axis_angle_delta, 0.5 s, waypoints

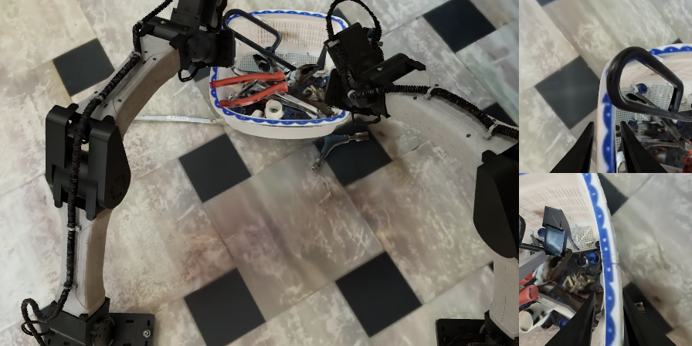R 447 -105 84, 45 9 -89, -17 -97 -18, 34. L 554 144 84, 50 -19 -84, -13 -98 14, 34. Camera -10 3 884, 35 7 -94, 2 -100 -6

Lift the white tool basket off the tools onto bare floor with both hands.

right position: 0.5 0.2 0.6; rotation: 0.43 -0.78 -0.46 1.0; gripper: 2.0
left position: 0.4 -0.2 0.3; rotation: -0.22 -0.79 -0.58 0.1; gripper: 2.0
